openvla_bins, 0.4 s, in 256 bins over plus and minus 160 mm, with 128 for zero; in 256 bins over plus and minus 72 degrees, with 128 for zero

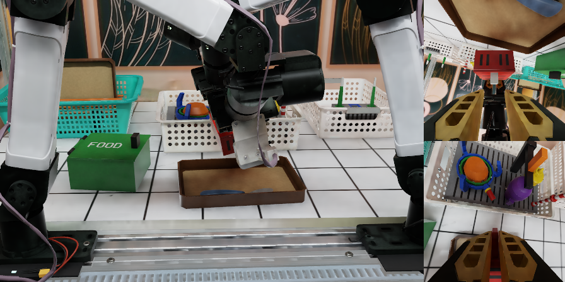R 23 -79 918, 8 54 84, 96 -27 8, 9. L 44 -45 782, -4 16 99, -96 26 -8, 29. Camera 403, 0 -93 -37

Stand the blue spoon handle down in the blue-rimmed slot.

146 108 144 128 134 134 0 122 142 130 108 122 108 83
